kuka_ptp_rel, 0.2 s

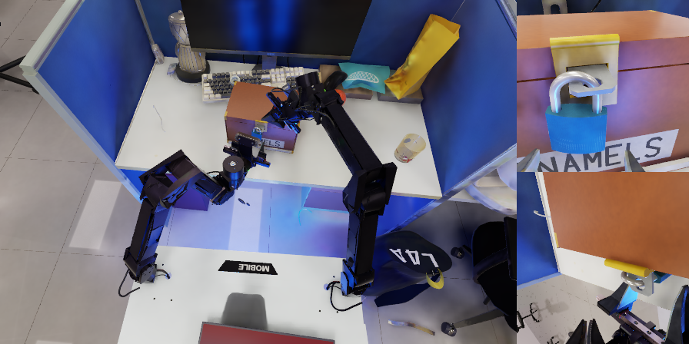R joints 21 118 113 -46 -37 50, 460 -24 209, 25 73 -64, -18 -61 -77, 0. L joints -42 125 53 66 -22 0, 449 8 94, 94 -32 -10, -32 -95 0, 56. Camera -118 -21 908, 48 1 -88, 6 -100 2

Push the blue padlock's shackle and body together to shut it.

R: PTP_REL {A1 -0.31, A2 -13.98, A3 -19.01, A4 7.97, A5 9.24, A6 -5.89}
R: GRIP(15.0)
L: PTP_REL {A1 -0.88, A2 -7.24, A3 -8.98, A4 0.28, A5 -1.43, A6 -0.69}
L: GRIP(56.2)
